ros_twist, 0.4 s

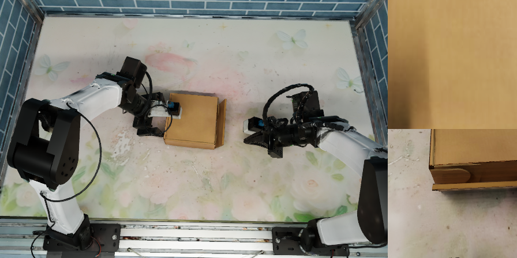R 268 -147 51, 7 76 -64, 99 -10 -2, 0. L 337 108 16, -5 -52 -85, -100 8 1, 83. Camera 0 9 839, 36 0 -93, 2 -100 0

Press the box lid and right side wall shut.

right_twist: {linear: {x: 0.001, y: -0.003, z: 0.000}, angular: {x: 0.01, y: 0.01, z: -0.01}}
right_gripper: {position: 0.000}
left_twist: {linear: {x: 0.000, y: 0.000, z: 0.000}, angular: {x: 0.00, y: 0.00, z: 0.00}}
left_gripper: {position: 0.084}
